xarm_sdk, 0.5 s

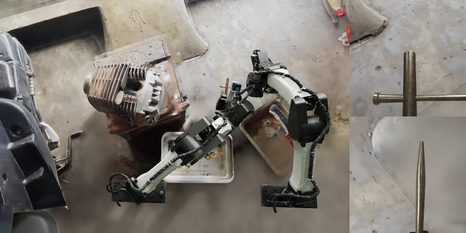R 455 -176 -193, 7 7 -100, -99 11 -6, 4. L 435 -72 -188, 85 0 -52, -8 -99 -14, 36. Camera 75 132 880, 22 3 -97, 3 -100 -2
right.set_servo_cartesian([454.9, -175.5, -192.6, -176.4, 4.2, -95.8])
right.set_gripper_position(38)
left.set_servo_cartesian([434.9, -72.4, -188.3, -164.6, -57.1, -18.0])
left.set_gripper_position(324)

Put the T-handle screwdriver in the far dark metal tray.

right.set_servo_cartesian([456.5, -184.2, -191.6, -176.1, 4.3, -96.6])
right.set_gripper_position(0)
left.set_servo_cartesian([436.8, -48.2, -115.7, -166.6, -56.2, -16.0])
left.set_gripper_position(325)
